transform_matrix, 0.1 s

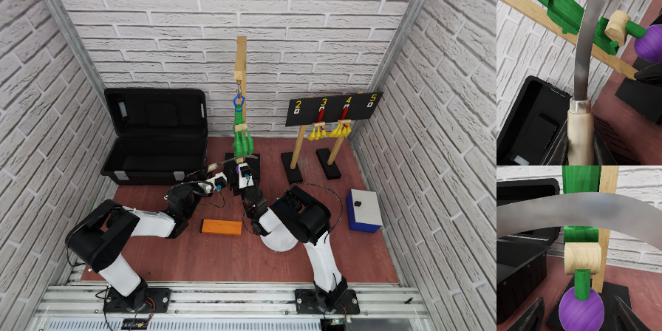R 434 -16 143, 96 28 5, 28 -96 2, 67. L 403 104 184, 96 -29 -5, -19 -48 -86, 22. Camera -140 -39 904, 62 -1 -79, 0 -100 1
right matrix: -0.051 0.284 0.958 0.434 0.003 -0.959 0.284 -0.016 0.999 0.017 0.048 0.143; gripper: 0.067
left matrix: -0.226 -0.189 0.956 0.403 -0.829 -0.478 -0.291 0.104 0.512 -0.858 -0.049 0.184; gripper: 0.022

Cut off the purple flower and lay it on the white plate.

right matrix: -0.051 0.288 0.956 0.434 0.001 -0.958 0.288 -0.015 0.999 0.016 0.049 0.143
left matrix: -0.234 -0.162 0.959 0.414 -0.823 -0.492 -0.284 0.101 0.517 -0.856 -0.018 0.189; gripper: 0.000
